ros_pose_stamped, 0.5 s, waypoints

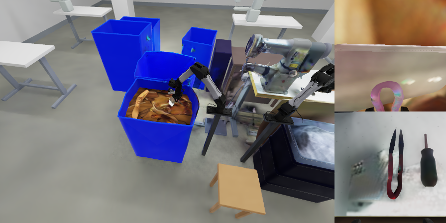R 307 -561 103, 63 2 -78, 0 -100 -2, 59. L 179 612 -106, 3 5 -100, 91 -42 0, 26. Camera -918 494 951, 65 13 -74, 19 -98 -1
right_pose: {position: {x: 0.3065, y: -0.5606, z: 0.1027}, orientation: {x: -0.943, y: 0.004, z: -0.334, w: 0.010}}
right_gripper: {position: 0.0587}
left_pose: {position: {x: 0.1786, y: 0.6121, z: -0.1062}, orientation: {x: -0.842, y: -0.539, z: -0.025, w: 0.014}}
left_gripper: {position: 0.0264}

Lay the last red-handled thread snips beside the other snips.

right_pose: {position: {x: 0.3063, y: -0.5595, z: 0.1024}, orientation: {x: -0.944, y: 0.007, z: -0.331, w: 0.009}}
right_gripper: {position: 0.0597}
left_pose: {position: {x: 0.1772, y: 0.6101, z: -0.1083}, orientation: {x: -0.842, y: -0.539, z: -0.022, w: 0.012}}
left_gripper: {position: 0.0162}
